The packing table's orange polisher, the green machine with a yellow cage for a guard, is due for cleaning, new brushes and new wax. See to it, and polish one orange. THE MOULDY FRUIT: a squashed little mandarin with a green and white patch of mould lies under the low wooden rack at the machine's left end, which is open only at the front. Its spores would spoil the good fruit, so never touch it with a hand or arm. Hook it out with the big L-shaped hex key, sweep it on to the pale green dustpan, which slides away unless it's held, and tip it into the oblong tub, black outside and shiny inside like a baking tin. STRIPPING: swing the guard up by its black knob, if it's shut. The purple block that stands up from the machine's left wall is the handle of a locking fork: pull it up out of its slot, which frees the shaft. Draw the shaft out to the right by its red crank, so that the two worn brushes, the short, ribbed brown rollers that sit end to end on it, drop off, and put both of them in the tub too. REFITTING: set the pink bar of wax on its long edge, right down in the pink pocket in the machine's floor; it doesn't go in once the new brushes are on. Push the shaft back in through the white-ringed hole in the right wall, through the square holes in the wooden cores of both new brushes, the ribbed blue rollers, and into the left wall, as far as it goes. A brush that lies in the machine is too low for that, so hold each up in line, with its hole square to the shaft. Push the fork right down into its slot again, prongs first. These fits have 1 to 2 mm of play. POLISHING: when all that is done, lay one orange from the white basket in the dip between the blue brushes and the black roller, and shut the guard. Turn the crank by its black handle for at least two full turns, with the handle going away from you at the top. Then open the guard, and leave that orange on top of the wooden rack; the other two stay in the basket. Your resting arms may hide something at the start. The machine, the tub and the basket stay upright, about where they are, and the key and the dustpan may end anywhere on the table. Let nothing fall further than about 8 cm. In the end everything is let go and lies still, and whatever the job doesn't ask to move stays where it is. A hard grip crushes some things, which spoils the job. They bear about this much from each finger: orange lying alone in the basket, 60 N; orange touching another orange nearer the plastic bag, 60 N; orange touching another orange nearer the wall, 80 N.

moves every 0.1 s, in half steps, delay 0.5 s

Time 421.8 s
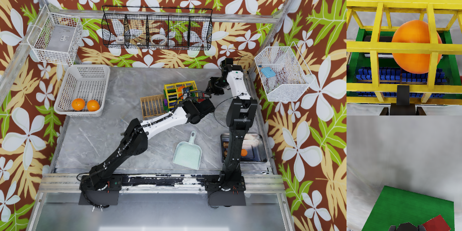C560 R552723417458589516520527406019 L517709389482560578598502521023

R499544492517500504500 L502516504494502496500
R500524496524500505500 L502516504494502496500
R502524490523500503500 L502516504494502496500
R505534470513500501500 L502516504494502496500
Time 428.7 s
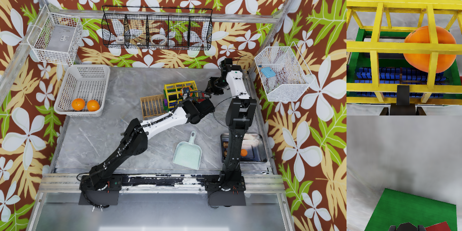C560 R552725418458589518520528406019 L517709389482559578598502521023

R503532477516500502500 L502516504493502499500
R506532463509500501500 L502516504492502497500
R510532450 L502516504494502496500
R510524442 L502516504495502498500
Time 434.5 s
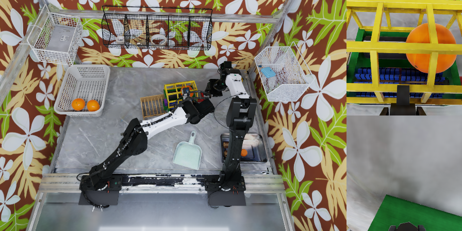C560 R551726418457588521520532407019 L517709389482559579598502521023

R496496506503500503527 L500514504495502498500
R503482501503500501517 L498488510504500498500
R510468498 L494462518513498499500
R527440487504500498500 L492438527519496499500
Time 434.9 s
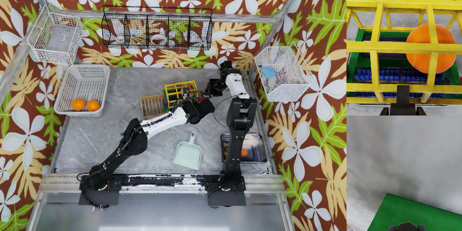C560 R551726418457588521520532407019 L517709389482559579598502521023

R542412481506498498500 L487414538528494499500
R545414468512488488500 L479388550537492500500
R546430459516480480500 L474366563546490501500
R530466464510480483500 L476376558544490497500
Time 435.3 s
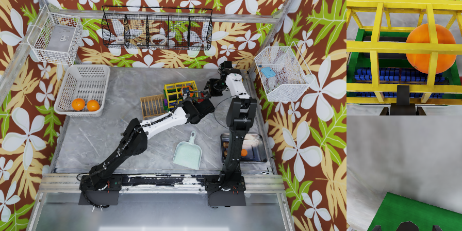C560 R551726418456588521519532407045 L517709389482559579598502521023

R531490459510474476500 L472372563544488497500
R533504458513470469500 L469372567543488495500
R538500450517464463500 L467376568543490495500
R542482455526462459500 L467384568540490497500
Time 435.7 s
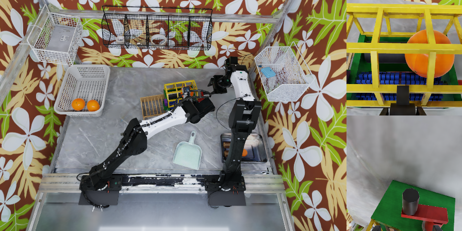C560 R556712415458587526523538410045 L517706390482556581598504520023

R546472464532460457500 L469396565536492498500
R546476464532460457500 L471408562532492500500
R547480467529460455500 L473422559530494500500
R550484469527460456500 L474430558528496499500
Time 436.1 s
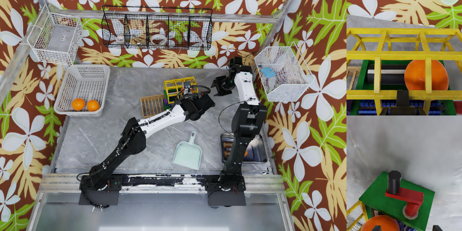C560 R559710406463590524538538416045 L516697397480544587598502521023

R548484474526464459500 L477440559526498500500
R546486476525466461500 L479448563524500501500
R541488483522472465500 L481454564522500500500
R537492489519476468500 L483462563520502500500
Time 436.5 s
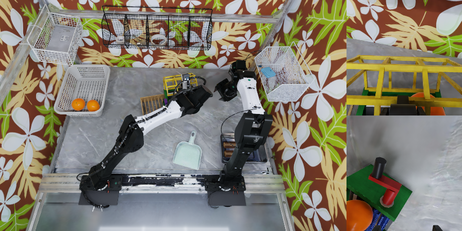C560 R562704397474591531560541431045 L514689406478532592597501523023

R530496499514482477500 L484468565515502500500
R526500504511486480500 L484474565513502501500
R522504510507492486500 L485478563511500500500
R520508511504496490500 L486482556509500501500
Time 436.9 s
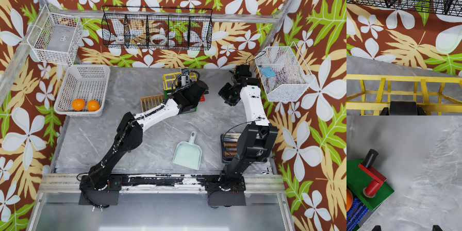C560 R567700390483591539578536449045 L511686416479522595598501522023

R518506512503500492500 L489484546507500501500
R515506511503500492500 L490486534507502501500
R515506511503500492500 L490488534507502501500
R515506511504500494500 L489490537507500501500
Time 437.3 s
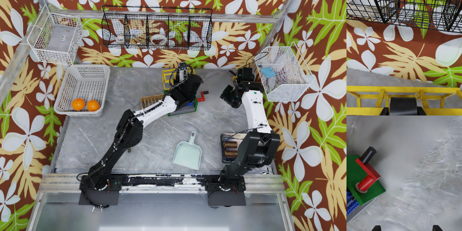C560 R569699388486590541583534456045 L510684424479518596598500521023

R515506511502500495500 L486490540507500501500
R514506512502502495500 L484490539507498501500
R514506512502502495500 L480494536505498502500
R513506510502502495500 L479496539505498502500
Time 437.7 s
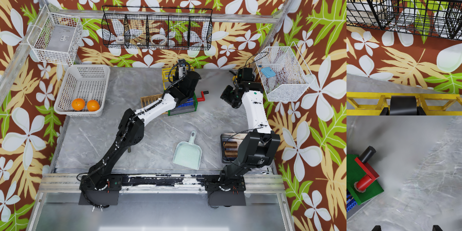C560 R569699388486590542584533457045 L509684428480516596598500521023

R513506510502502495500 L477496538505498502500
R513506510502502495500 L477498533
R513506510502502495500 L475498530
R513506510502502495500 L475498530505496502500
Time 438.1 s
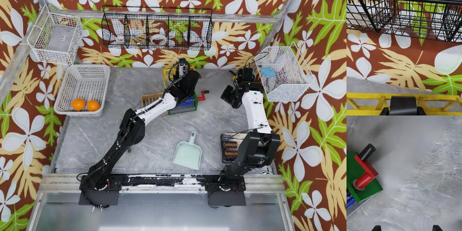C560 R569699388486590542584533457045 L510684430481516597598500520023

R513506510 L475498530505496502500
R509506507 L475498530505496502500
R507506506 L475498530
R503506503 L475498530
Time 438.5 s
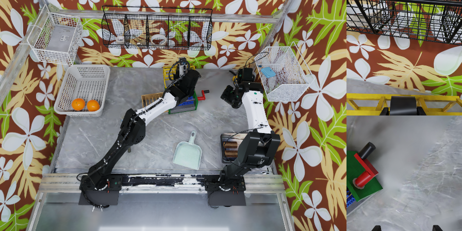C560 R569699388486590542584533457045 L510684431481515597598500519023

R502506504 L475498530
R502506504 L475498530
R502506504 L475498530
R502506504 L475498530
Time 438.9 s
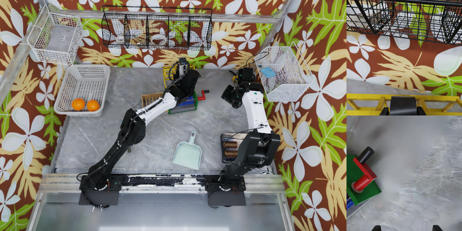C560 R571699389488589543584532457045 L510684431481515597598500519023

R502506504 L477498527
R502506504 L477498527
R501506502 L475498528
R501506502 L477498527
R501506502 L477498527
R501506502 L477498527
R501506502 L477498527
R501506502 L477500527
R501506502 L477500527
L477500527
L477500527
L477500527
L476498525
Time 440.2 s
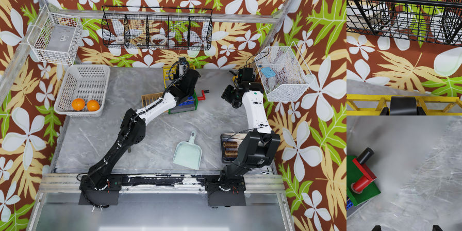C560 R571699390489590543585531457045 L510684431481515597598500519023

L478500520501496502490
L480502515
L483502507500498504490
L485504500498498505490
L486504493497498508490
L488506488495498509490
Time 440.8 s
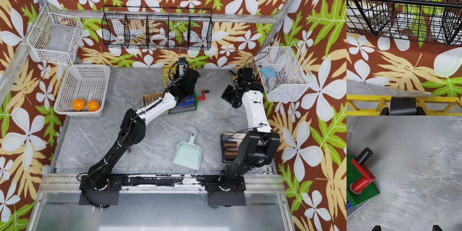C560 R571699390489590543585531457045 L510684431481514597598500519023

L489508483493498509490
L490508480493498509490
L491508478491496510490
L492508475489496511490
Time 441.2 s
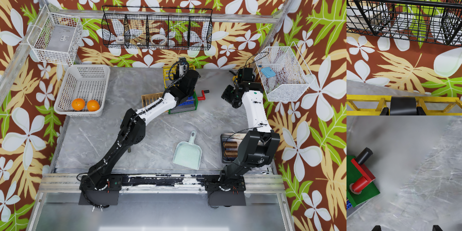C560 R571699390489590543585531457045 L510684431481513597598500519023

L492510471488496512490
L487510473488496512490
L488510470488496512490
L488512470488494512490
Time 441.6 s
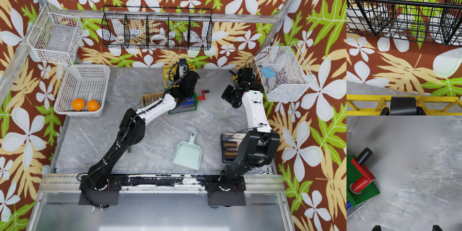C560 R571699390489590543585531457045 L511684430482512598598500519023

L487512475488494512490
L488512477488494512490
L488512477489494511490
L486512478489494511490
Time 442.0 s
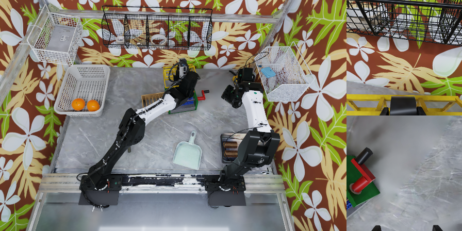C560 R571699390489590543585531457045 L511684429482512598598500518023

L488512477489494511490
L486512478489494511490
L487512479489494511490
L487512479489494511490
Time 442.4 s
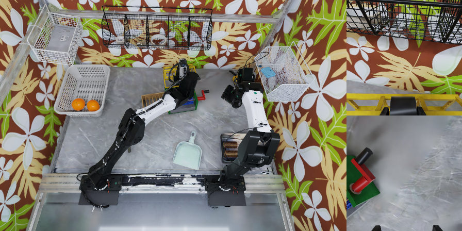C560 R571699390489590543585531457045 L511684429482513598598501518023

L485510491490494508508
L485508500492494508500
L484506513494496507500
L487504525497496503500
L485504537499498503500
L484502546503498501500
L486500540
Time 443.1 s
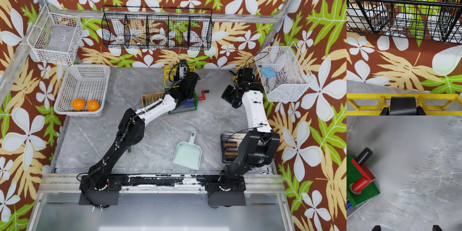C560 R571699390489590543585531457045 L511684429482513598598501518023

L485500543504500500500
L482500536
L482500529
L483500522
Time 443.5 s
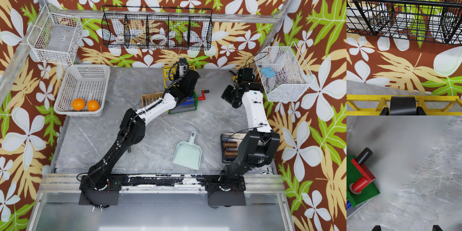C560 R571699390489590543585531457045 L510684431481514597598501519023

L485500517
L486500514
L489500511
L488500512503498501523
